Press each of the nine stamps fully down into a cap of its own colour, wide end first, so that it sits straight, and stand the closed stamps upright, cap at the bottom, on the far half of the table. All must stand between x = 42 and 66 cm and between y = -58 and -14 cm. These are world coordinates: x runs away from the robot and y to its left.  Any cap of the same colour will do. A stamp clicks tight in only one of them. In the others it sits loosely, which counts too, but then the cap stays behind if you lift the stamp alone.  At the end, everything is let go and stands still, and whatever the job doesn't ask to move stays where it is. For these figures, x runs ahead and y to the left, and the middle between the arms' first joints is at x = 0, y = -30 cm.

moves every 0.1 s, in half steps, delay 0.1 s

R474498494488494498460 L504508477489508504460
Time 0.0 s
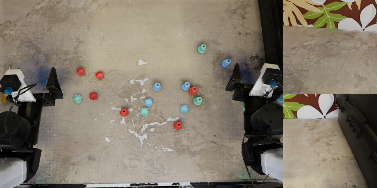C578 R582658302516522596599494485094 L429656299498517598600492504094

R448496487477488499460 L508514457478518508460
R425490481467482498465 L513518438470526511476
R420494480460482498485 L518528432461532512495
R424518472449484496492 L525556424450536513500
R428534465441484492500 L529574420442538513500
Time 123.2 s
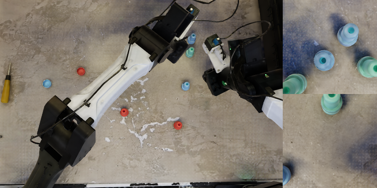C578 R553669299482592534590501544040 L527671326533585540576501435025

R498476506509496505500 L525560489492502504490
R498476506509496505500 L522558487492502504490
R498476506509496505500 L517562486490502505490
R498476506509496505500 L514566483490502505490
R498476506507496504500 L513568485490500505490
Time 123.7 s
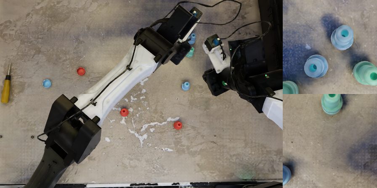C578 R553668299481592535590501545040 L530674325533585540575501434025

R498484506506496502500 L513566485490500505490
R497492503 L512562486490500505490
R497496503 L512560486492500506490
R497496503 L510552488493500505490
R497496503 L509548489493500505490
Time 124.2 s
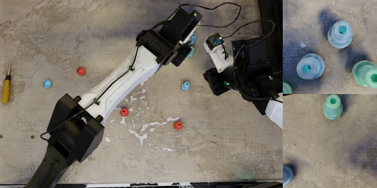C578 R553666300480591537589501546040 L530677325533586539575501434025

R499496502 L509546489495500503490
R499496502 L508546491495500503490
R499496504 L508546491493500505490
R500496503 L508546491493500505490
R500496503 L508546491493500505490
R500496503 L506550490493500505490
R500496503 L505552488493500505490
R500496503 L505552488493500505490
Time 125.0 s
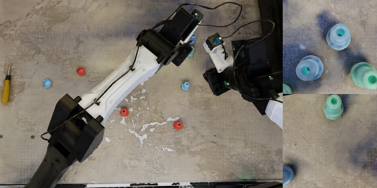C578 R553666300480591537589501546040 L531676325533586539575501434025

R500496503 L505552488493500505490
R500496503 L505552488493500505490
R500496503 L505552488493500505490
R500496503 L505550488493500505490
R499498502 L503542490493500505490
R497496503 L501524496
R499496502 L500506500
R499498502
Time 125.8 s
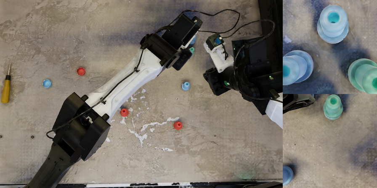C578 R553666300480591537589501546040 L532683323531588536575501433025

R499498502 L500496503
L502496501
L500496503
L500496503
L500496503
L500504503
L500512503
L500510503501500498514
L500510503501500498512
L499510502500500500509
hold
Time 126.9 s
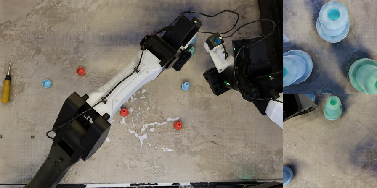C578 R553666300480591537589501546040 L531684323531588536575501433037

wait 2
L494472500
L487444500
L471420491500498500507
L462396483501496498507
L456378481504496495500
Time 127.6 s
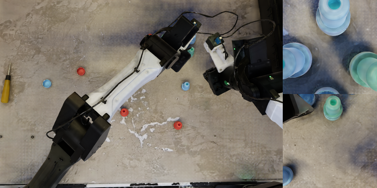C578 R553666300480591537589501546040 L530684321529590534575501434042

R486492488 L440386472505494494500
R474486475 L429410463505494494500
R466484466 L420440456504492495500
R465492457 L426452461507492495500
R475506452494508498500 L430454465508492494500
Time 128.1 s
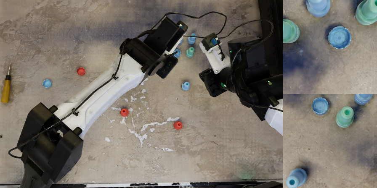C578 R548661298477588540587501549040 L517674312527591532577500436043

R480516449490508497500 L435450469511494491500
R488530453488510495500 L435448469512494492500
R491536464490510494500 L432446469513492490500
R496546468490510494500 L433450467512492492500
R499546476492508494500 L432454466512494492500
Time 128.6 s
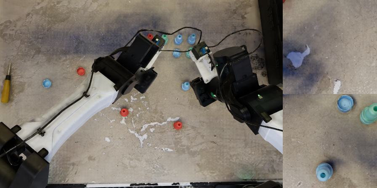C578 R541661292476589539587502549040 L502673301525591532579500439043

R502542486495508493500 L429458466511494493500
R502542491497506495500 L429464463510494495500
R504540493497506495500 L429466463510494495500
R505544491494506495500 L427468462510496495500
R505544491494506495500 L426470461508496496500
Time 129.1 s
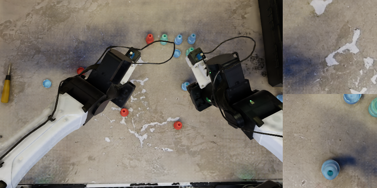C578 R540665290476589539588502548040 L487672292524591534582500443043

R504540493494506495500 L426470461508496496500
R505538491492504494500 L427472459508498496500
R506534492494504492500 L437476463507500498500
R509532492494504492500 L440480465505500497500
R509532492492504494500 L449486467
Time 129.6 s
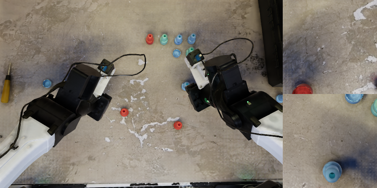C578 R539666290476589540588503548040 L472670284522590537585501448043

R509532489492504494500 L458490469
R509532489492504494500 L466498479
R509532489492504494500 L472504487501504498500
R509532489492504494500 L477506491
R509532489492504494500 L486504501504504498500
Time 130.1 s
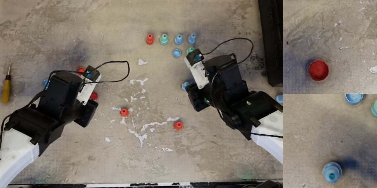C578 R539666290476589540588502548040 L463672280521591537586501450043

R508528491492504494500 L496498507507504495500
R505518494495504496500 L498500512507504495500
R504506498 L499502510505504497500
R503502500 L501506508503504497500
L499510507
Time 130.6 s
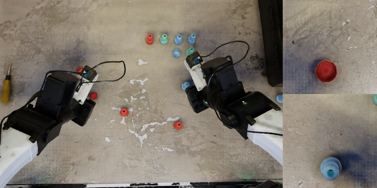C578 R540670289479590537589502546040 L462673281521590538586501450043

L499508507
L499504504
L502498501503504497500
L501496498503504497500
hold
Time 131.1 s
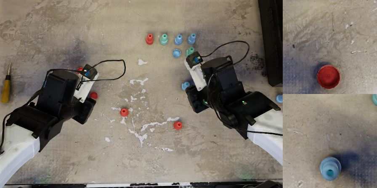C578 R540670289479590537589502546040 L462675282521590538586501450043

L500498497
L500496497
L500496497
L500496497
L500496497
L500496497
L500496497
L501496498
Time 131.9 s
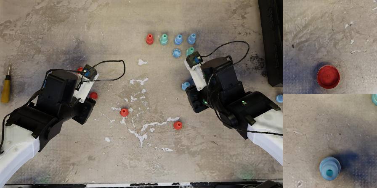C578 R540670289479590537589502545040 L462675282522590538586500449043

L500494500
L500492500
L500492500
L500492500
L500492500
L500492500
L500492500
L500494503
hold
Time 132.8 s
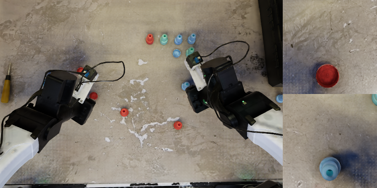C578 R540670289479590537589502545040 L462675282523590538586500448043

hold
hold
R495516506 L504514508
R489526509 L506526515
R487532512 L507536519
R487526515 L507542516
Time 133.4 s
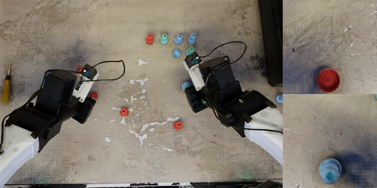C578 R540673289480591536589502545040 L462676283523589539586500448043

R489516519 L507536514
R489510519506500502500 L507528514
R490510518506500502500 L507524514
R491510516 L507526511
R493512515 L506526508
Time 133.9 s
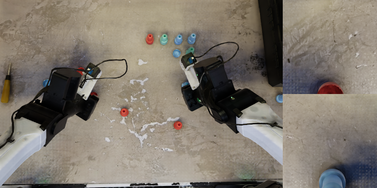C578 R538677291480591536589502546040 L463680286524589539586500448043

R492510512 L505526507
R494506510 L505522504
R495500509 L504518501
R496498507 L503514500
R496498505 L503514497
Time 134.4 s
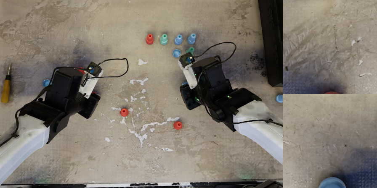C578 R538679292480591536589502546040 L464682287524589540586500448043

R496498505 L501514496
R497498503 L501514496
R497498503 L501514496
R497498503 L501514496
R496498505 L501514496
R497498503 L500514497
R497498503 L500510497
L500504500
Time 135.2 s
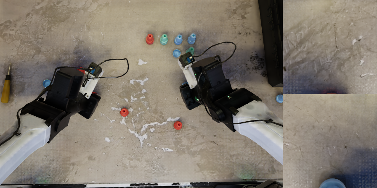C578 R538679292480591537589502546040 L464684287523589539586500448043

hold
hold
hold
hold
hold
